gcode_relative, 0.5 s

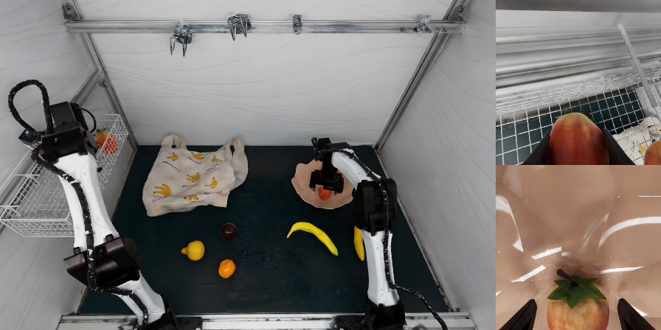R 475 -248 38, 5 -13 -99, -30 -95 11, 77. L 344 546 359, 35 62 -70, 94 -27 23, 46. Camera -128 74 902, 65 -1 -76, -1 -100 1

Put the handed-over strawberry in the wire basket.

T1 G91 G1 X-0.7 Y-0.3 Z-0.2 A0.0 B0.0 C0.0 S77.3
T2 G91 G1 X0.0 Y-0.2 Z-0.7 A0.1 B0.2 C-0.1 S39.1
